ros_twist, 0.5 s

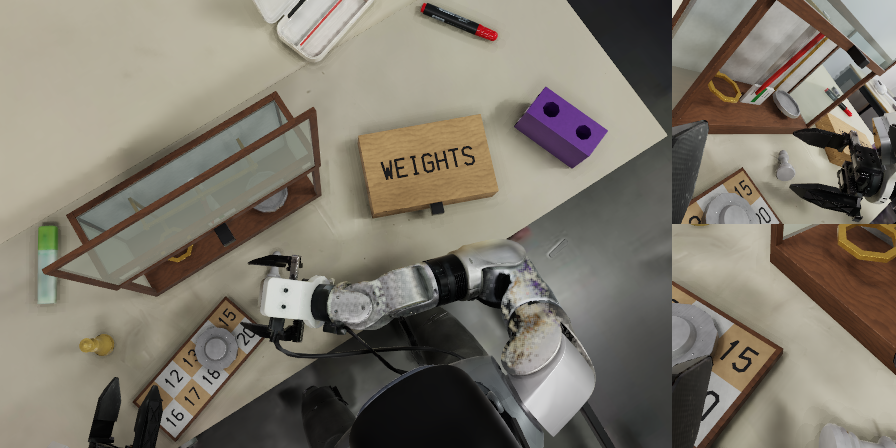R 265 88 63, 59 67 -45, 77 -63 7, 78. L 231 260 171, 74 -67 -9, -46 -60 66, 79. Camera 151 26 952, 15 -10 -98, -54 -84 0

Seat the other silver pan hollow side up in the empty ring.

right_twist: {linear: {x: -0.033, y: 0.056, z: 0.003}, angular: {x: -0.08, y: 0.10, z: 0.56}}
right_gripper: {position: 0.079}
left_twist: {linear: {x: 0.000, y: 0.000, z: 0.000}, angular: {x: 0.00, y: 0.00, z: 0.00}}
left_gripper: {position: 0.079}
